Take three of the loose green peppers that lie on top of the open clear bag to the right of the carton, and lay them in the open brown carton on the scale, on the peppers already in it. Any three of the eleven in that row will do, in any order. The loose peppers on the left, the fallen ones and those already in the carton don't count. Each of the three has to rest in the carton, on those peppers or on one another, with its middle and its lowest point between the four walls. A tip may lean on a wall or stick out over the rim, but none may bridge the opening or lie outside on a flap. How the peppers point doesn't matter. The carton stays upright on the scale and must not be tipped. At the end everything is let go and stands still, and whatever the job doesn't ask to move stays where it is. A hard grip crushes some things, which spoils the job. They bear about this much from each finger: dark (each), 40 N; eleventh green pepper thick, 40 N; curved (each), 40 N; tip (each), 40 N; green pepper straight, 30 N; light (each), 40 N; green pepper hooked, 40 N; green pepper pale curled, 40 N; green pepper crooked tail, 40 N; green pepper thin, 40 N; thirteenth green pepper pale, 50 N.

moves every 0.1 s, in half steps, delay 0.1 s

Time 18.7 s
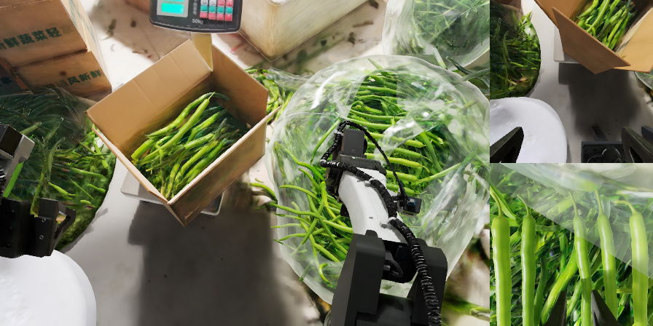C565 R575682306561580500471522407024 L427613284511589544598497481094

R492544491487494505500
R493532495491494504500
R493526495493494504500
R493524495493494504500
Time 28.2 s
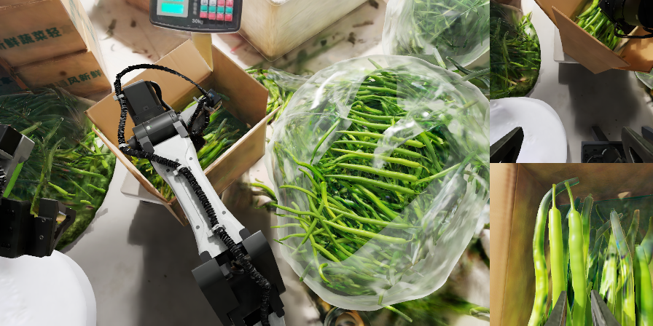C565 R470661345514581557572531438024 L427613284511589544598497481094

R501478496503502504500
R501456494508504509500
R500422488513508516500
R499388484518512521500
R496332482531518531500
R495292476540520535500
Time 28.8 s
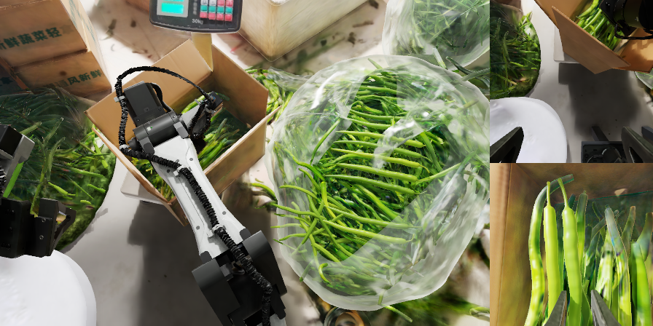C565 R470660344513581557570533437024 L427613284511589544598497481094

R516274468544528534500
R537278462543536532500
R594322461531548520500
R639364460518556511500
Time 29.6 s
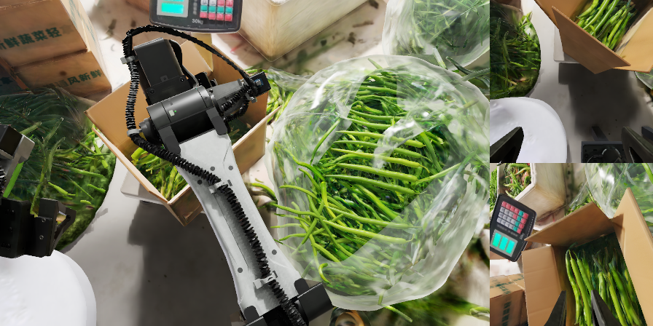C565 R492625340525571566538555426024 L427613284511589544598497481094

R682520449486552493500
R670528452486550493500
R662540453489546494500
R653546457493544493500
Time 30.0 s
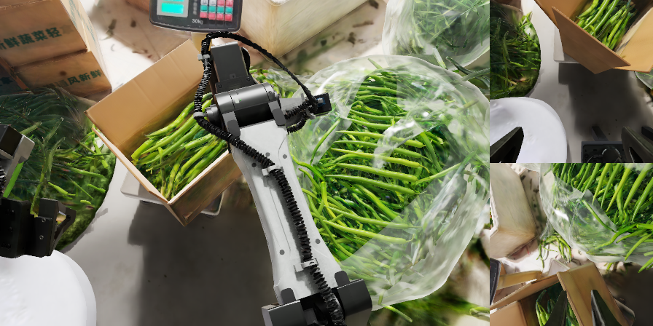C565 R520635335543576548520544412024 L427613284511589544598497481094

R644552463495542493500
R636550475501540494500
R631552482503538493500
R629564484500536492500
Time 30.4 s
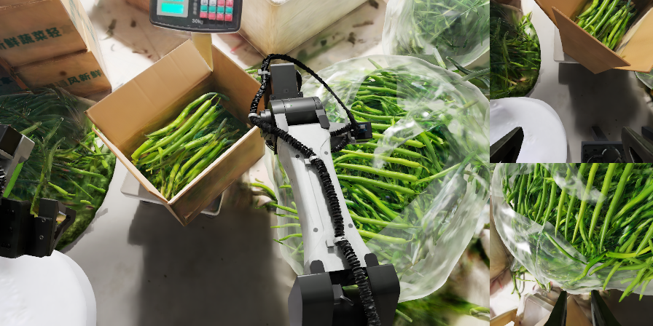C565 R542650330552580530503534406024 L427613284511589544598497481094

R620568486498534492500
R610578488495532493500
R591578488493528493500
R581568486493524493500
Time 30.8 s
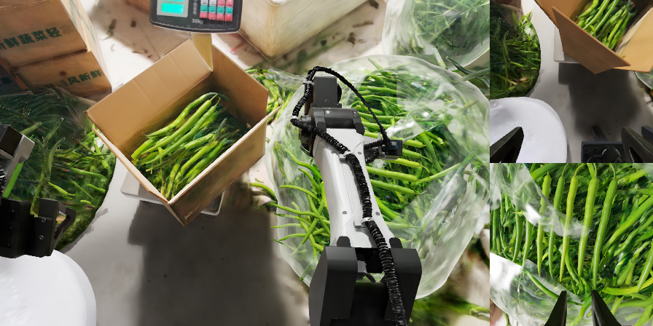C565 R560661328556580520488531406024 L427613284511589544598497481094

R564548485495520493500
R554534485496518493500
R538518486496514493500
R526508489498510492500
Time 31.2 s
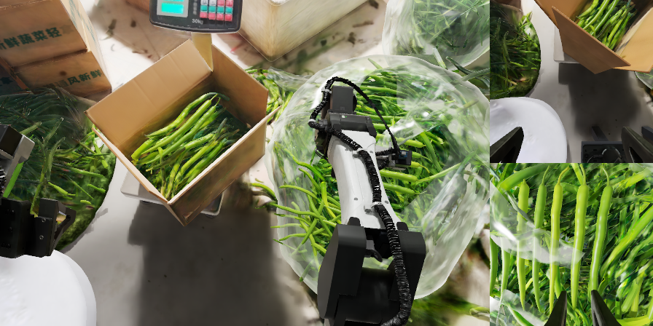C565 R568670327558581513482528406024 L427613284511589544598497481094

R518500490498508492500
R516496491500508492500
R516496489498508492500
R516496489498508492500
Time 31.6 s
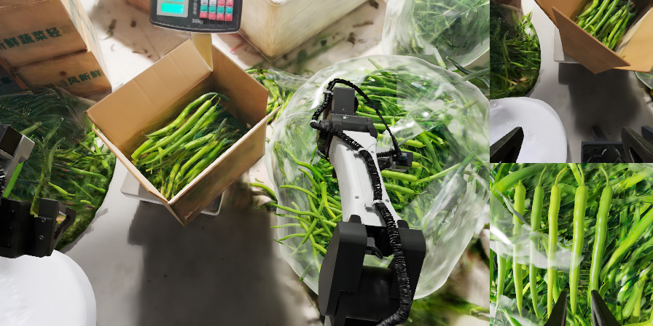C565 R569671327558580512481528406024 L427613284511589544598497481094

R514498489499508494500
R511500492499506496500
R507500495
R503502495
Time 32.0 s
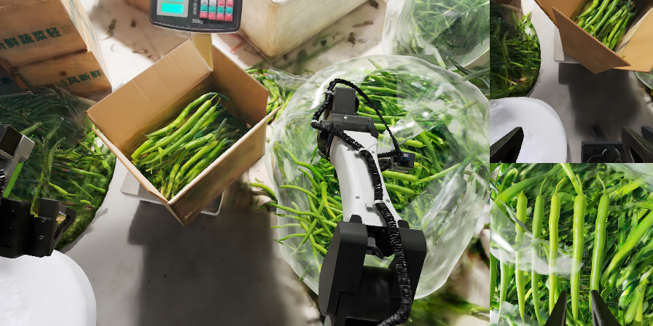C565 R571670327561579511479530407024 L427613284511589544598497481094

hold
hold
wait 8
R516518487496506501500
R532534475494514501500
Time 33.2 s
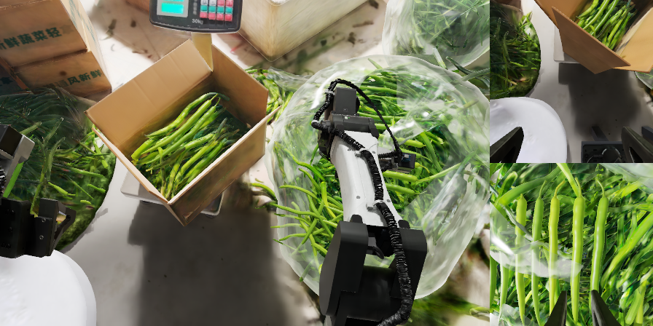C565 R571670327561578511478530407024 L427613284511589544598497481094

R540552467492520502500
R544562463490522502500
R525558473490514502500
R511548482490508502500
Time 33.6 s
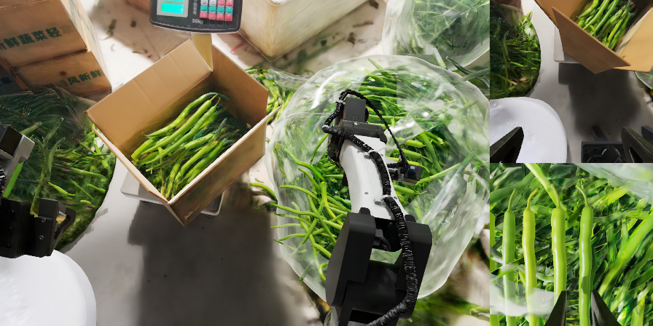C565 R577678322561579501470525408024 L427613284511589544598497481094

R500536490492502502500
R497530495494502499500
R497520496
R497520496
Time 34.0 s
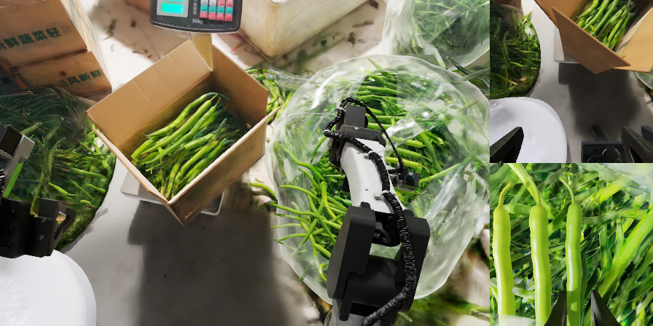C565 R578683320560580497468521408024 L427613284511589544598497481094

R497518496
R497518496
R497518495
R497518496
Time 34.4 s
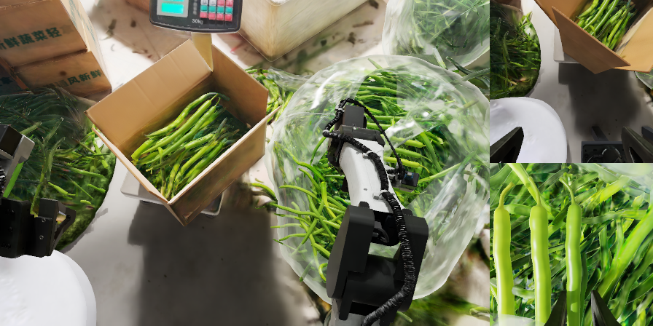C565 R578683320561579497468522408024 L427613284511589544598497481094

R497518496
R497518496
R497518496496500503495
R497518496496500503495
R497518496497500505494
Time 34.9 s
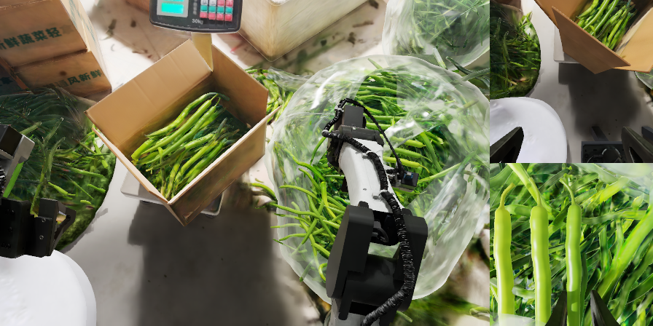C565 R578683320562578497468522408022 L427613284511589544598497481094

R497520496497500505494
R497520496497500505494
R495520497497500507494
R495520497497500507495
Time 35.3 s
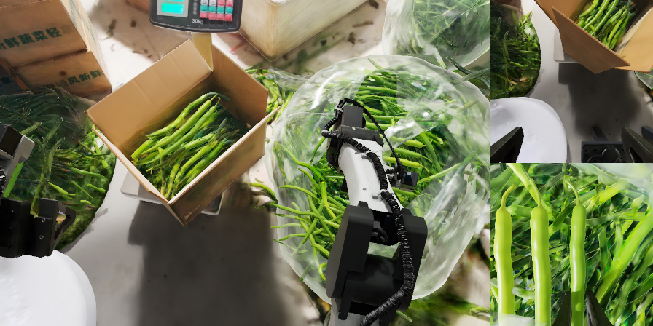C565 R578683320562578497468522408014 L427613284511589544598497481094

R495520497497500507495
R495520497497500507495
R495520497497500507500
R495520497497500507500
